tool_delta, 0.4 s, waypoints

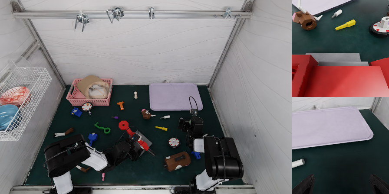R 270 826 512, 10 49 87, 99 2 -12, 91. L -41 868 373, 59 50 64, 73 1 -68, 64. Camera 900, 0 76 65, 100 0 0

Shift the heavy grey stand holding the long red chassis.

L498501501499499500457
